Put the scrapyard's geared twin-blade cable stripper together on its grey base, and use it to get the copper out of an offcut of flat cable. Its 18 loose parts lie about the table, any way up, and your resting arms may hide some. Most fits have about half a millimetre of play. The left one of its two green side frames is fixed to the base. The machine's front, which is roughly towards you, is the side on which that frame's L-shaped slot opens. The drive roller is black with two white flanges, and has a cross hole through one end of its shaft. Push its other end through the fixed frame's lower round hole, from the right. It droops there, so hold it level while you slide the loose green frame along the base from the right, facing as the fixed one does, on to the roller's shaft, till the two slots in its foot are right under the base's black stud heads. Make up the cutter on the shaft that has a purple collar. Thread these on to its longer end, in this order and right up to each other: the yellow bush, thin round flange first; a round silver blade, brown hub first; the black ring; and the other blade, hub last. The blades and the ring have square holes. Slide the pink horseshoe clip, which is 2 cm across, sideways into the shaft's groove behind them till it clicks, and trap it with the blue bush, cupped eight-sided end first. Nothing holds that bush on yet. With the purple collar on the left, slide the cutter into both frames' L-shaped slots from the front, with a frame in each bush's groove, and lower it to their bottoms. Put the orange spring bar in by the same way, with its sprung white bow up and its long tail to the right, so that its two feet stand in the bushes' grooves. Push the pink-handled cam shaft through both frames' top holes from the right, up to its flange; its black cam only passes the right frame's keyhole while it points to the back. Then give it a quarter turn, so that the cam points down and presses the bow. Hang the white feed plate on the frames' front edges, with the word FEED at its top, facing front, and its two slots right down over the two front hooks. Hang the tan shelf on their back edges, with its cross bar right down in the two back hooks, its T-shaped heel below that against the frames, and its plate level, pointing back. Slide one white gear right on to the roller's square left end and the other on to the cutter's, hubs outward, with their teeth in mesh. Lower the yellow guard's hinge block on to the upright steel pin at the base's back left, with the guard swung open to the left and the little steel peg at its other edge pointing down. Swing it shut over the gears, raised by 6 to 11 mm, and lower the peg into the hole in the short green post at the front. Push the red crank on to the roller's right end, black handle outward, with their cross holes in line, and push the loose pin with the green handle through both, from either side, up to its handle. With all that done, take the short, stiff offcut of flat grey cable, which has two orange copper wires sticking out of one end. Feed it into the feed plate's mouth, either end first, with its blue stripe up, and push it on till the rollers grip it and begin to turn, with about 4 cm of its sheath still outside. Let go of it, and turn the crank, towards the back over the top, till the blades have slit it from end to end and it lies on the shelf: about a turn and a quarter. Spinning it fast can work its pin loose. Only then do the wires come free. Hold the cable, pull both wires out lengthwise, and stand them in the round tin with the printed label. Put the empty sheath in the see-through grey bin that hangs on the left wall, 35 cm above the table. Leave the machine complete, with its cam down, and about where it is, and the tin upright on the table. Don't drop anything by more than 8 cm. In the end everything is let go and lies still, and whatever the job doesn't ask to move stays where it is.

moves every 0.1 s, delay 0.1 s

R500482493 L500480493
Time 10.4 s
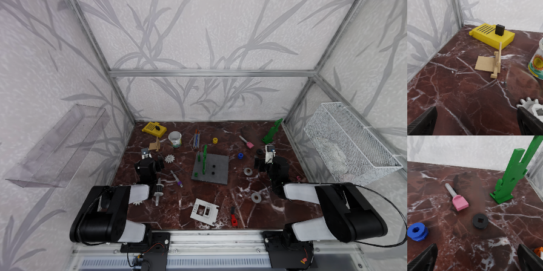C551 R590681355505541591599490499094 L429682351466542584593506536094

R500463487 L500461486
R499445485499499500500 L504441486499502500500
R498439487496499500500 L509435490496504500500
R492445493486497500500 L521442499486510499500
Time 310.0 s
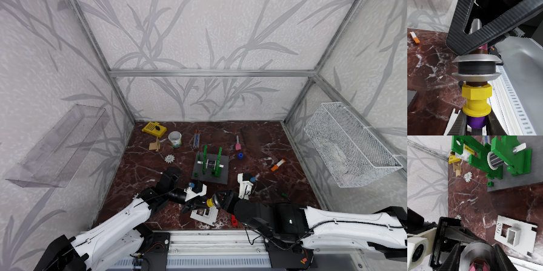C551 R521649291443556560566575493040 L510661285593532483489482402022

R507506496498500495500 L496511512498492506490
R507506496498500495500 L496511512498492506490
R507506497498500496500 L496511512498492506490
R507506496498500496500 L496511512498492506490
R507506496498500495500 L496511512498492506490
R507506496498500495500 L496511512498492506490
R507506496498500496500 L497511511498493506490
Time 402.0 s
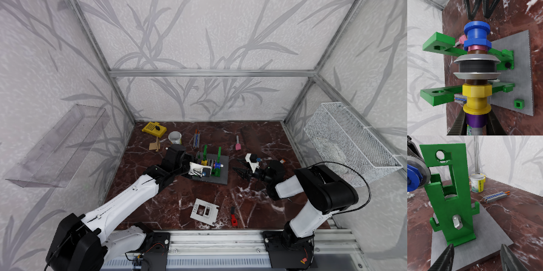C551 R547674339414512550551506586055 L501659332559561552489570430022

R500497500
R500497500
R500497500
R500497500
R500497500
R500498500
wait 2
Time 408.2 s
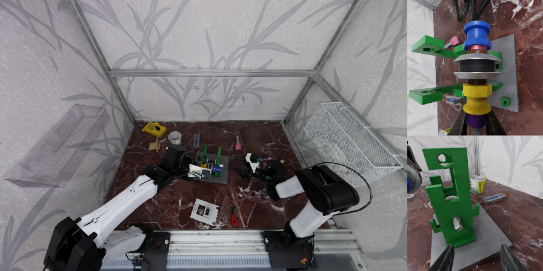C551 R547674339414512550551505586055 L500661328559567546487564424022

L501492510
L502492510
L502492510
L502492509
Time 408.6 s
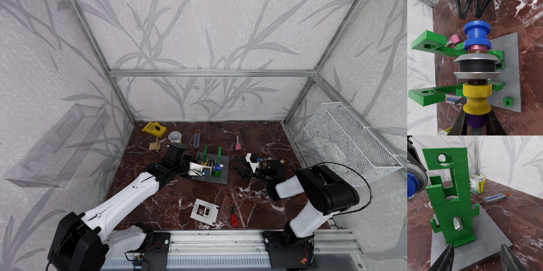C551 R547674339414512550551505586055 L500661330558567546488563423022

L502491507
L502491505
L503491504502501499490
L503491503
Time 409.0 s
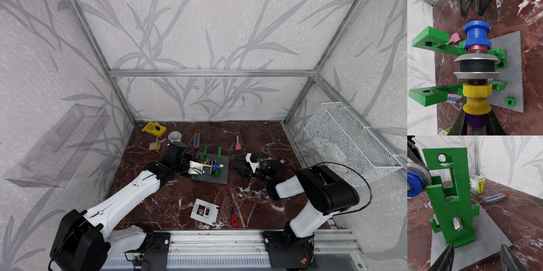C551 R547674339414512550551505586055 L500661331558567546488563423022

L503491503
L502492503
L502492502
L502493502
L502493502
L502493502
L502493502
L502492502
L502493502
L502496501
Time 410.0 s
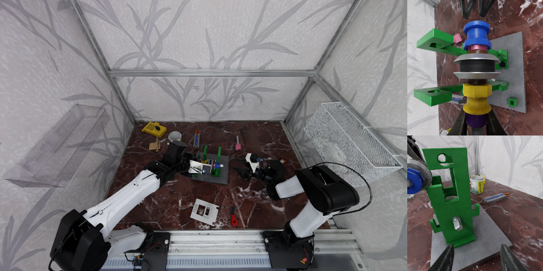C551 R547674339414512550551505586055 L501659332559566547488564424022

hold
hold
hold
hold
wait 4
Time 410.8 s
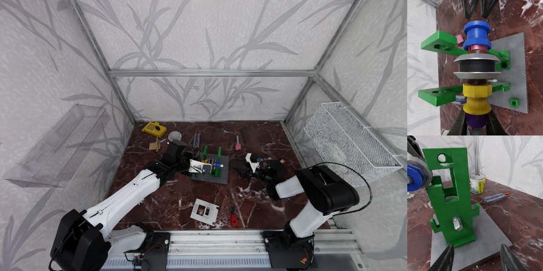C551 R547674339414512550551505586055 L501659332559566547488564424022

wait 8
L500500502
L500500505499500500490
L501500507498500500490
L500500508
L499501508498500500490
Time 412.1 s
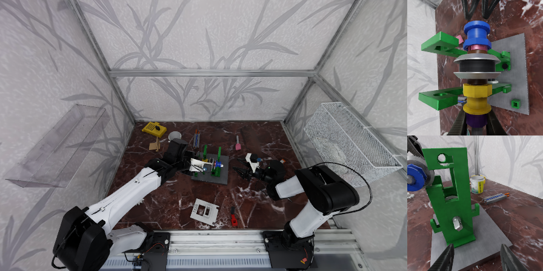C551 R547674339414512550551505586055 L502658334559567546488563423022

L498502507
L499503507
L499503507
L499502507
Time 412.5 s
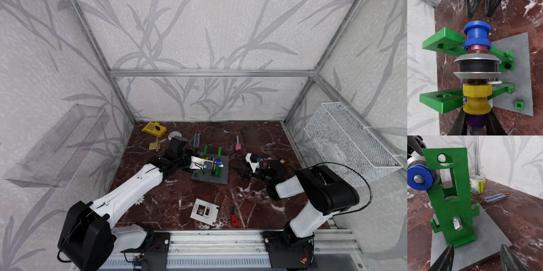C551 R547674339414512550551505586055 L502659336559567545488562423022

L499502508
L500501508
L500500508
L500500506
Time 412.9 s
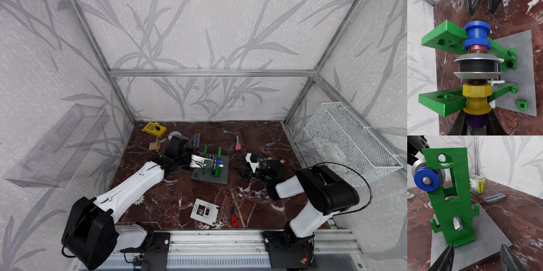C551 R547674339414512550551505586055 L502660338558568544487562422022

L500499504
L500499503
L500499502
L500499502
L499499502
L499499502
L499500502
L500499502
L500499502
L499499502
L499500502
L499499502
L500499505
L500499507
L501499510
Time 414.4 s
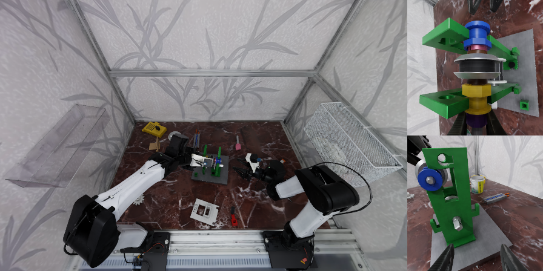C551 R547674339414512550551505586055 L502660339559568544487562422022

L501499510500499499490
L501499510
L501500509
L501500509
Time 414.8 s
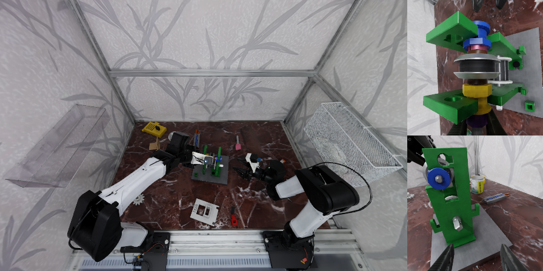C551 R547674339414512550551505586055 L502660342558568544488561422022

L501499510
L500498508
L500498505
L499498503
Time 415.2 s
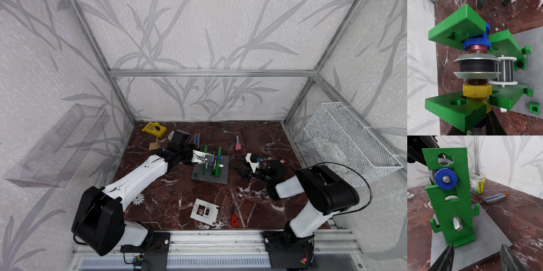C551 R547674339414512550551505586055 L503660343558568544488561422022

L499499502
L499498502
L499499502
L499499502
L499499503
L499499503
L499499503
L499498502
L499499502
L499499502
L499500503500498499490
L498501503498498499490
L498502503498498499490
L498503503498498499490
L499504501498498499490
L499505502498498499490
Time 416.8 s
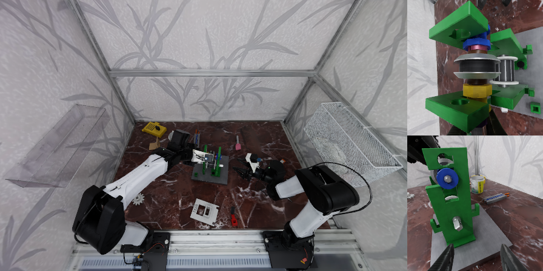C551 R547674339414512550551505586055 L503660344559568543488560421022

L499506502498498499490
L499507501498498499490
L498508501
L498510501
L498511501
L499512501
L499512501
L498512501
L498511501
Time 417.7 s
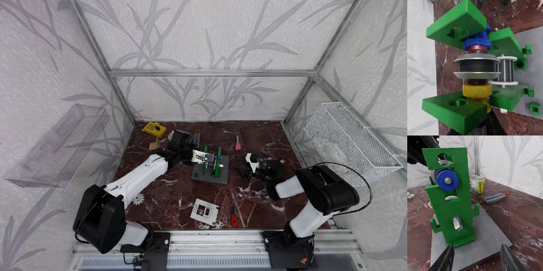C551 R547674339414512550551505586055 L503661344559568543488560421022

L499510501
L499510501
L498509501
L498509501
L498509501
L499509501
L499510501
L499508501
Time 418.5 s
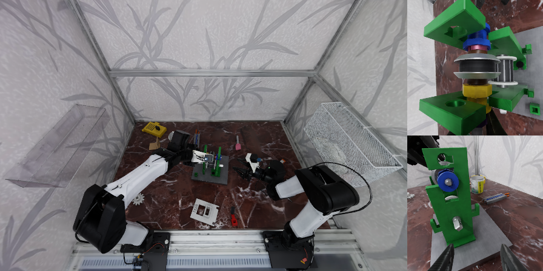C551 R547674339414512550551505586055 L503662344559569543488560421022

L499506501
L499505501
L498505501
L498505501
L499504501
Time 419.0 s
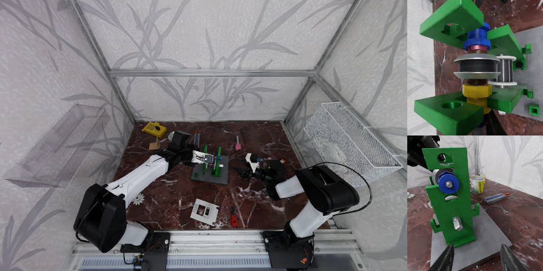C551 R547674339414512550551505586055 L503662344559569543489560420022

L499504501
L498504501
L498504501
L499504501
L499504501
L498504501
L498504501
L498504501
L498503501
L498504501
L499503501
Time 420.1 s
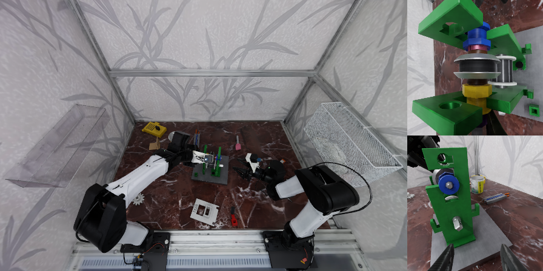C551 R547674339414512550551505586055 L503663344559568543489559420022

L499502501
L499502501
L498502501
L499504501498499500490
L499506500496499501490
L499508500495499501490
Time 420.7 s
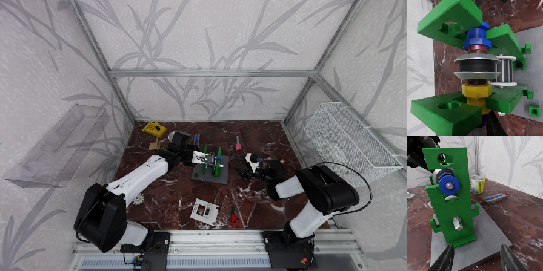C551 R547674339414512550551505586055 L503664344559569542489558419022

L499508500494499501490
L499505500494499501490
L499501500494500501490
L499499500494500501490
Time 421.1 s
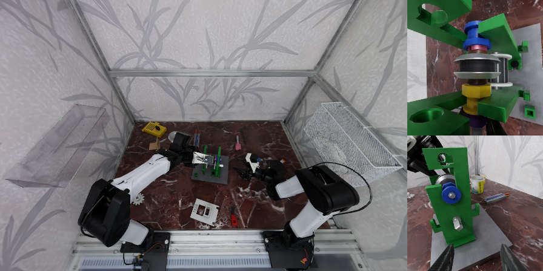C551 R547674339414512550551505586055 L503667344558572538488553416022

L499500499493500501490
L499502499493500501490
L499504499493500501490
L499503499494500501490
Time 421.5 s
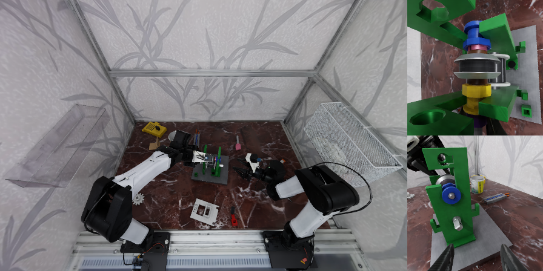C551 R547674339414512550551505586055 L503667344558574534488550414022

L499503499496499501490
L499502500497499501490
L499502500
L499502500
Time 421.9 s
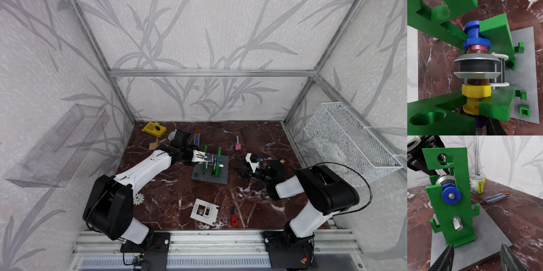C551 R547674339414512550551505586055 L503668344558574533488548413022

L499502500
L499502500
L499502500
L499502500
L499502500
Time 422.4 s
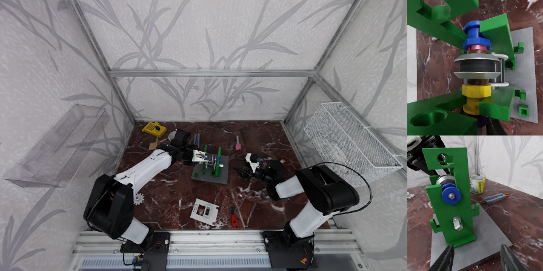C551 R547674339414512550551505586055 L503668344558575532488547412022

L499502500
L499502500
L499502500
L500499499500501500515
L501497498501502499515
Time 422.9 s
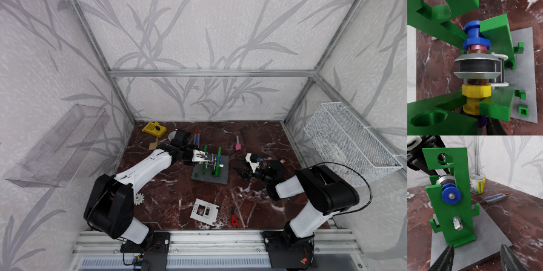C551 R547674339414512550551505586055 L503668344558575532488547412029

L501497498501502499512
L501496496
L500496496
L500497495
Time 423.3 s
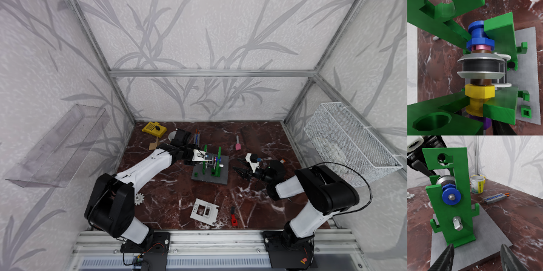C551 R547674339414512550551505586055 L503668345558575533488547413035

L500497495
L500497495
L500497495
L500497495
L500497495
L500497495
L500497495
L500498496
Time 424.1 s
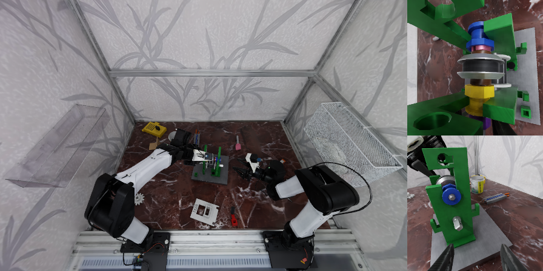C551 R547674339414512550551505586055 L503668344559574532488547413035

L499498496
L499498497
L498499498
L498499498
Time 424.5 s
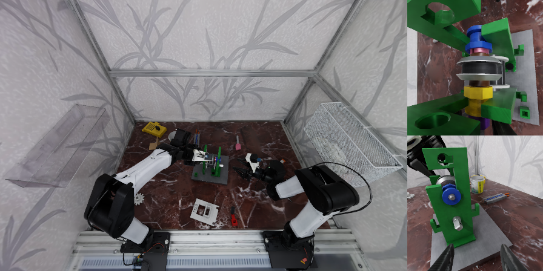C551 R547674339414512550551505586055 L503667344559574531487547413035

L498499498
L498499498
L498499498
L498499499
hold
hold
L499501499
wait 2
R505504509493507501484 L490491495499499501500
